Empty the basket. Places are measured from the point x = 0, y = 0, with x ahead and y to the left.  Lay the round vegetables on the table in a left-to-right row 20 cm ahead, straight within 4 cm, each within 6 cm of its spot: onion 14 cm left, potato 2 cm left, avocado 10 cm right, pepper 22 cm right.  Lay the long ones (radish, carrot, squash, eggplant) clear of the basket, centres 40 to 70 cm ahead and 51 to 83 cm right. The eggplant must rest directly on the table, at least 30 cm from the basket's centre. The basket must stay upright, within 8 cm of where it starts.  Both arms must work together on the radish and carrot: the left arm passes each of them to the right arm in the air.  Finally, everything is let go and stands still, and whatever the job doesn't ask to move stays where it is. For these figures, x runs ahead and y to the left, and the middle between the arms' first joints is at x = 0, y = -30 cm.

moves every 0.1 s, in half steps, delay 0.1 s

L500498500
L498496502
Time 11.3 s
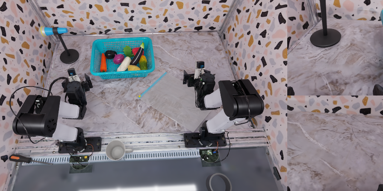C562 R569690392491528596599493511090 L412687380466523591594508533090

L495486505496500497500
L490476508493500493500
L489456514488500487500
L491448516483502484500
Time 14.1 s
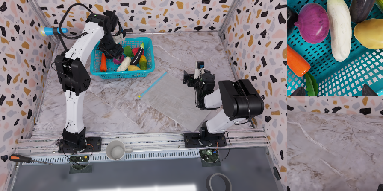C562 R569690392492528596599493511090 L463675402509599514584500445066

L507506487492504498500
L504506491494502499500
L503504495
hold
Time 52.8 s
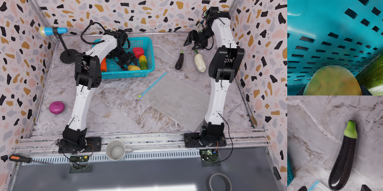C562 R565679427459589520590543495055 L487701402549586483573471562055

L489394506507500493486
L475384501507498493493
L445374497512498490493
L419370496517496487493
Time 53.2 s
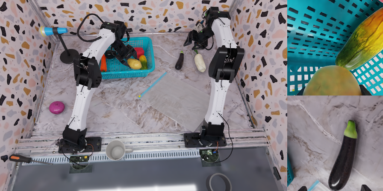C562 R565679427459589520590543495055 L487689404550586488572466560055

L387360483525498489490
L373342472535504489490
L377356434539518498490
L382384407539530508490
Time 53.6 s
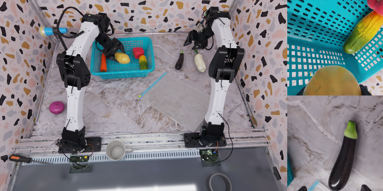C562 R565679427459589521590543495055 L467670401552585498570459559055

L384432376529538518490
L382462370524542523490
L375492371518538520490
L371510374517534518490
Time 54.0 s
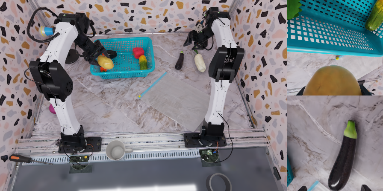C562 R565679427459589520590543495055 L452664383545589497580461545055

L379538383513540515490
L389560396513548517490
L403588407509564518490
L408606412506576520490
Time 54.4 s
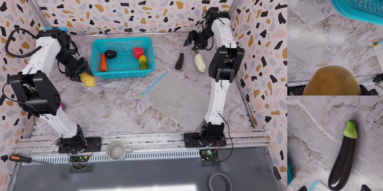C562 R565679427459589520590543495055 L431674360536592487590469530055

L418608420505578517490
L427602428503576515490
L444582454508562512490
L457570473511546508490
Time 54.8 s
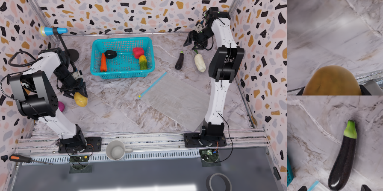C562 R565679427459589520590543495055 L423691347526592472597474504055

L471554492511530504490
L480544500510518502490
L485534505508510502490
L489528504504506501490
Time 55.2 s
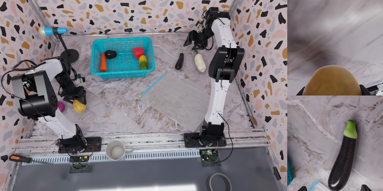C562 R565679427459589520590543495055 L419700345519594472596477488055

L492518500
L492508498
L495502495
L495500493
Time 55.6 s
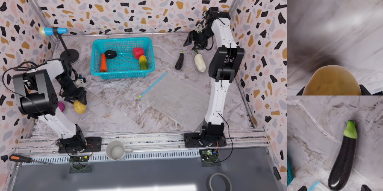C562 R565679427459589520590543495055 L419703346518594473596477487055

L496500491
L496500491
L495500493
L497498495
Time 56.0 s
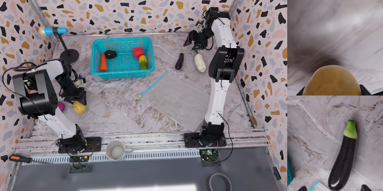C562 R565679427459589520590543495055 L418703345519594472596477486055

L499498496
hold
hold
hold
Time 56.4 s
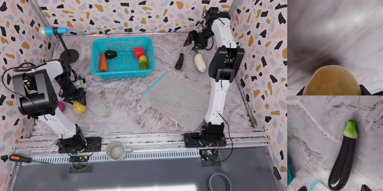C562 R565679427459589520590543495055 L418703345519594472596477486055

hold
L500496500500500500528
L500496500500500500528
L500484502500500500519
L497472505
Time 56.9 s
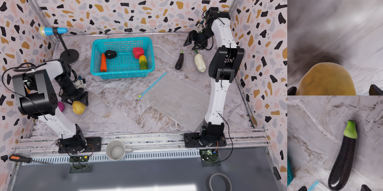C562 R565679427459589520590543495055 L418703344519594472596477486082

L494444519504498499500
L490416537508496500500
L499396577522490494500
L511390604529484486500
